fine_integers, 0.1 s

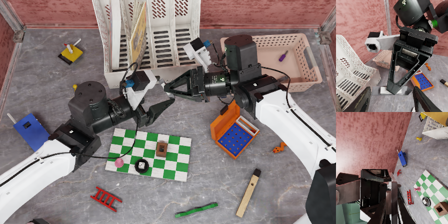R 350 -3 247, 0 97 -26, 25 -25 -93, 16. L 342 17 253, 53 -83 -17, -85 -53 -9, 64. Camera 12 -6 847, 42 1 -91, 2 -100 -1
35043,-281,24683,-18224,-2321,-1845,1623,34189,1666,25254,17524,-10615,15517,6410

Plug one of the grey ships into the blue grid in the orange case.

35035,-268,24540,-18231,-2302,-1770,0,34422,1790,25286,17583,-10552,15572,2458
